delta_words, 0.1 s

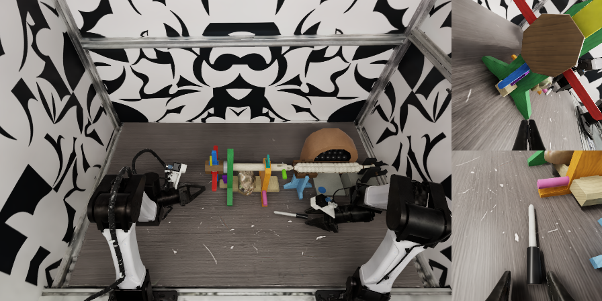R 292 859 393, -83 53 15, 19 1 98, 37. L -90 807 478, 92 15 36, 35 -72 -60, 0. Camera 882, 0 78 63, 100 0 0

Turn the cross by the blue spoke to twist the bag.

R left 8 down 6 away 8 tipaway 1 cw 1 tipleft 1 open 1 L right 0 tipaway 0
